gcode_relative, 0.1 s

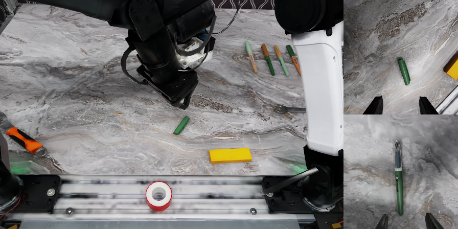R 388 -38 64, 21 6 -98, 27 -96 0, 43. L 169 -26 104, 18 -27 -95, -75 -66 5, 43. Camera -195 -3 489, 64 -3 -77, -1 -100 3

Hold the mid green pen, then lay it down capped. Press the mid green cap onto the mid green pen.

T1 G91 G1 X0.0 Y0.0 Z0.0 A0.0 B0.1 C-0.2 S44.5
T2 G91 G1 X-1.5 Y-3.7 Z-9.0 A0.4 B0.0 C0.4 S43.8
